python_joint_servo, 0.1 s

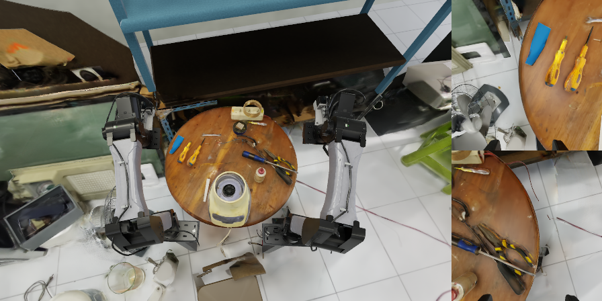R joints -11 74 88 -74 -5 -9, 289 -268 278, 49 0 -87, 0 -100 0, 51. L joints 14 71 83 -76 5 12, 262 282 256, 42 2 -91, 1 -100 -2, 37. Camera -138 6 958, 46 2 -89, 3 -100 -1
right.servo_j([-0.196, 1.285, 1.529, -1.295, -0.079, -0.165])
right.gripper.move(0.051)
left.servo_j([0.236, 1.238, 1.444, -1.334, 0.092, 0.212])
left.gripper.move(0.037)

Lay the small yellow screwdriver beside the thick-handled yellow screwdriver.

right.gripper.move(0.052)
left.servo_j([0.253, 1.200, 1.475, -1.340, 0.133, 0.220])
left.gripper.move(0.038)
